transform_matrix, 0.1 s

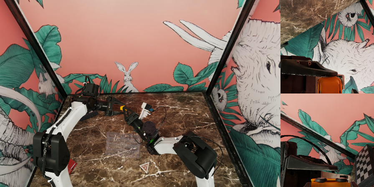R 403 56 247, 78 59 20, 42 -26 -87, 42. L 409 78 249, 10 -91 -40, 89 -10 45, 45. Camera -91 -18 893, 69 0 -73, -2 -100 -2
right matrix: 0.458 0.421 0.783 0.403 -0.766 -0.261 0.588 0.056 0.452 -0.869 0.203 0.247; gripper: 0.042
left matrix: 0.449 0.888 0.097 0.409 0.397 -0.101 -0.912 0.078 -0.800 0.448 -0.398 0.249; gripper: 0.045

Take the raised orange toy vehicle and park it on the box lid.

right matrix: 0.458 0.420 0.783 0.403 -0.765 -0.262 0.588 0.056 0.453 -0.869 0.201 0.245; gripper: 0.035
left matrix: 0.450 0.888 0.097 0.409 0.397 -0.102 -0.912 0.078 -0.800 0.449 -0.398 0.249
